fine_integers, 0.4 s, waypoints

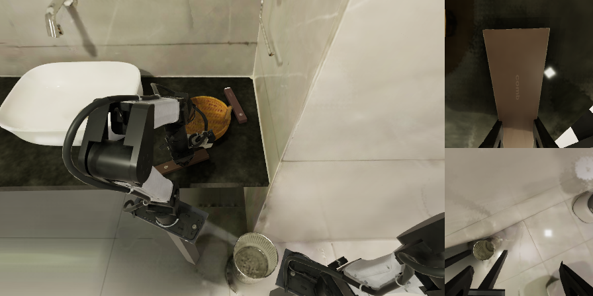R 276 -392 312, 48 1 -88, 0 -100 -1, 92. L 177 279 21, -2 0 -100, -66 -75 2, 29. Camera -146 -15 705, 51 24 -83, 41 -91 0
27640,-39196,31198,-30343,2,-7784,9180,17665,27907,2058,29271,-11068,-287,2941

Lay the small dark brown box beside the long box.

27643,-39195,31205,-30342,1,-7788,9180,17936,27976,3493,29294,-11077,-237,9180
